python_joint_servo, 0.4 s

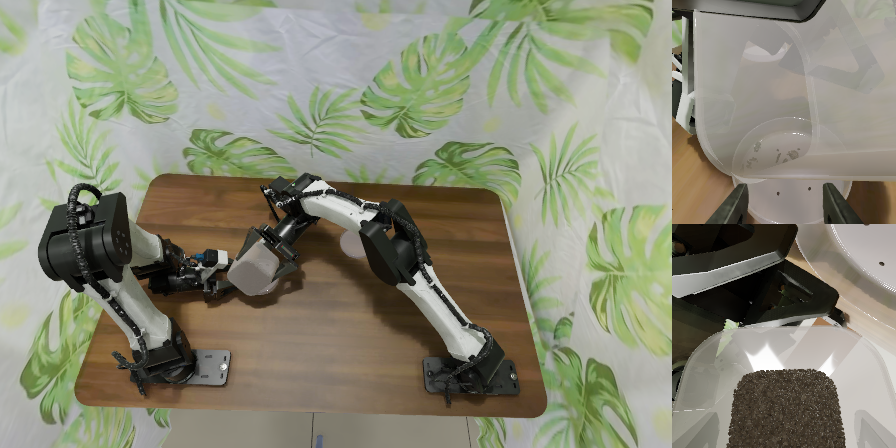R joints 49 149 126 -71 -77 48, 194 167 102, -75 62 -23, -40 -71 -58, 82. L joints 19 107 28 -30 74 110, 207 209 32, 23 -94 -26, -97 -24 1, 45. Camera -122 -2 835, 51 -1 -86, 3 -100 3
right.servo_j([0.860, 2.605, 2.203, -1.246, -1.335, 0.845])
right.gripper.move(0.082)
left.servo_j([0.329, 1.871, 0.485, -0.523, 1.300, 1.916])
left.gripper.move(0.045)

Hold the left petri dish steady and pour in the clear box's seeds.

right.servo_j([0.860, 2.610, 2.174, -1.278, -1.363, 0.840])
right.gripper.move(0.077)
left.servo_j([0.330, 1.878, 0.485, -0.525, 1.231, 1.929])
left.gripper.move(0.044)
